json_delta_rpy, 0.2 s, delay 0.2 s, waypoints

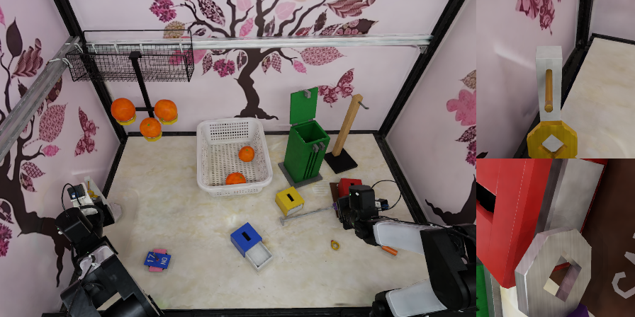R 349 -284 51, 73 -6 -68, -68 -22 -70, 24. L 306 506 165, 89 35 -29, 36 -93 0, 31. Camera -139 77 873, 65 -1 -76, -2 -100 -1

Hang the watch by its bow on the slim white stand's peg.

{"right": {"position": {"x": -0.2, "y": -0.1, "z": 0.3}, "rotation": {"roll": 0.0, "pitch": -0.3, "yaw": -0.6}, "grip": 0.00}, "left": {"position": {"x": 8.2, "y": 7.3, "z": 4.6}, "rotation": {"roll": 2.1, "pitch": -1.0, "yaw": 0.9}, "grip": 0.29}}
